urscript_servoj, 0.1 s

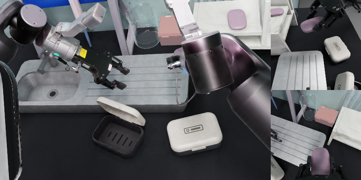R joints 37 33 -38 -114 89 60 -56, 506 -86 205, 69 27 -67, 38 -92 2, 43. L joints -59 34 55 -67 -14 19 -74, 502 81 134, 1 -67 -74, -100 -2 -1, 41. Camera -5 -189 760, 57 28 -77, 18 -96 -22
servoj([0.6457, 0.5823, -0.6557, -1.9874, 1.5482, 1.0508, -0.9759]) # right
rq_move(96) # right
servoj([-1.0321, 0.5868, 0.9529, -1.1673, -0.2358, 0.3392, -1.2879]) # left
rq_move(105) # left

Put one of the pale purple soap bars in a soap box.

servoj([0.6743, 0.5354, -0.7790, -2.0956, 1.7266, 1.0034, -1.1967]) # right
rq_move(255) # right
servoj([-1.0599, 0.5911, 1.0675, -1.1172, -0.3154, 0.2858, -1.2212]) # left
rq_move(108) # left
